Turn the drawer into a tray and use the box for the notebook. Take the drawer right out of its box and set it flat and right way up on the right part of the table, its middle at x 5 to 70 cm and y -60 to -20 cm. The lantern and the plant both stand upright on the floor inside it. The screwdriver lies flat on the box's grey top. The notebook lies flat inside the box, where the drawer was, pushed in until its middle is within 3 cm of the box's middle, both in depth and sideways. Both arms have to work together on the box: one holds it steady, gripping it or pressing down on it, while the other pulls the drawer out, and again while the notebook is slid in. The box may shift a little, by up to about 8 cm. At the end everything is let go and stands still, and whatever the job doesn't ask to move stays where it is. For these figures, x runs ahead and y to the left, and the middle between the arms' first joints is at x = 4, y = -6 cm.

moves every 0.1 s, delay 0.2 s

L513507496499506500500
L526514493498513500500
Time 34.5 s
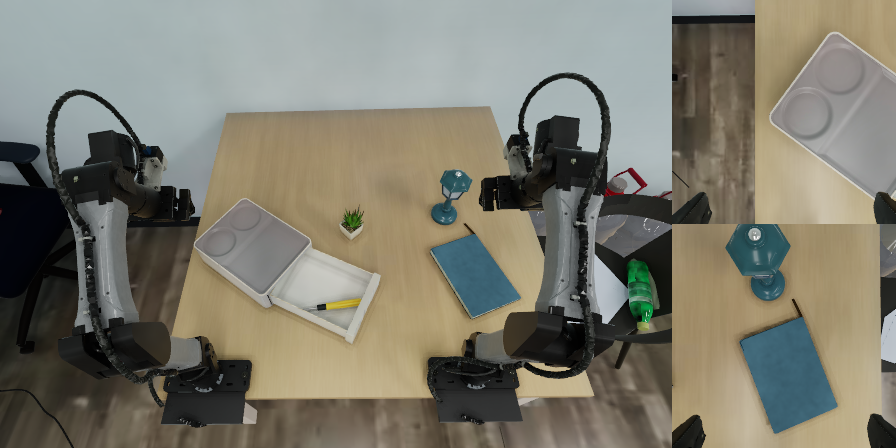C556 R583661370500589546600499501094 L406661367500589546600499501093

L527514492498513500500
L529511492500516501494
L532511492501517501494
L532512492500517500500
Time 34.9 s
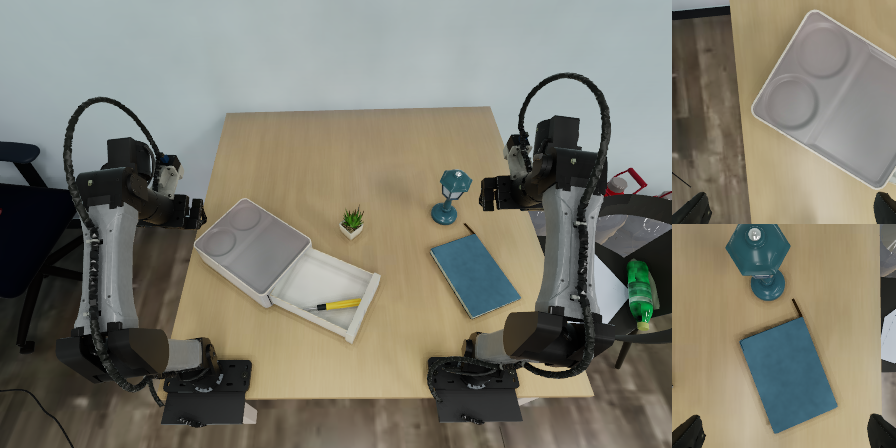C556 R583661370500589546600499501094 L412666365505591541600499491092

L534513492500518500492
L535514492500518500492
L533513492500517500500
L534513492500518500492
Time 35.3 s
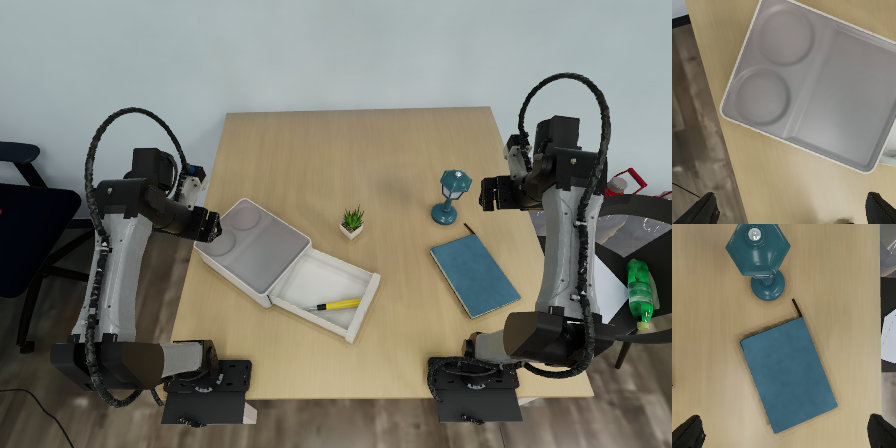C556 R583661370500589546600499501094 L422671361511592537596499474083

L534513492501518500492
L532513493501517500500
L533514492501517500492
L534514492501518500492
